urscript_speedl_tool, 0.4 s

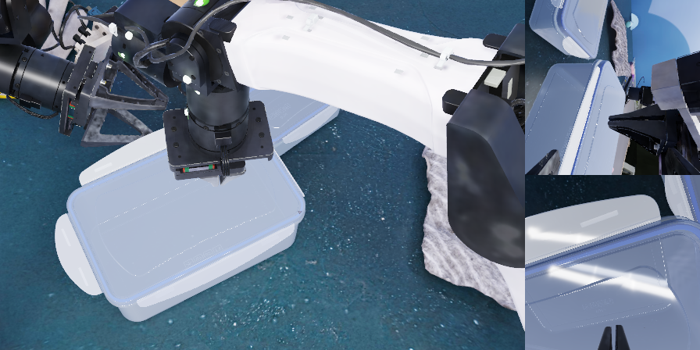R -48 631 368, -6 100 3, 98 6 18, 0. L -124 607 426, 92 33 -19, 31 -94 -14, 78. Camera 731, 0 86 50, 100 0 0

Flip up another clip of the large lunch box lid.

speedl(in_tool([0.010, -0.008, -0.012, 0.06, 0.05, -0.01]), a=5) # right
rq_move(255) # right
speedl(in_tool([0.022, 0.020, -0.021, 0.24, -0.02, 0.03]), a=5) # left
rq_move(37) # left
